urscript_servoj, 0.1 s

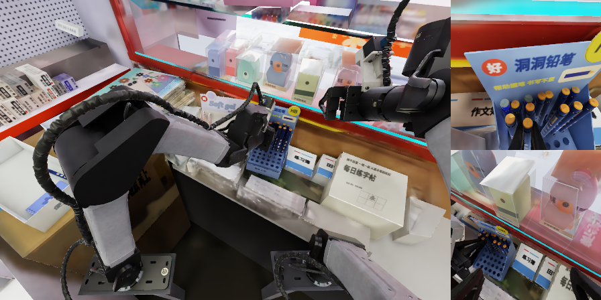R joints -18 53 65 -49 -14 -11, 277 -276 196, 82 0 -58, 0 -100 0, 93. L joints -48 107 59 24 -11 -7, 372 -142 31, 74 -55 -40, -58 -81 4, 9. Camera -82 2 454, 65 -2 -76, -2 -100 1
servoj([-0.3101, 0.9166, 1.1335, -0.8502, -0.2521, -0.1882]) # right
rq_move(0) # right
servoj([-0.8414, 1.8650, 1.0311, 0.4152, -0.1897, -0.1297]) # left
rq_move(230) # left

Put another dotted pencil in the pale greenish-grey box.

rq_move(253) # left
